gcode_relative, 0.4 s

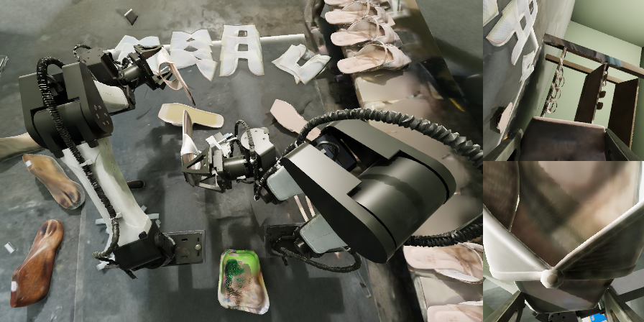R 173 96 268, -7 98 -17, -22 -18 -96, 77. L 570 194 237, 61 -79 -8, 29 14 95, 77. Camera 59 -1 745, 29 -6 -95, -7 -100 4

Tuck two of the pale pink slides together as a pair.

T1 G91 G1 X6.3 Y-5.5 Z3.2 A3.2 B-4.3 C3.2 S51.7
T2 G91 G1 X-7.8 Y-0.2 Z3.4 A1.0 B-3.6 C-2.4 S51.7
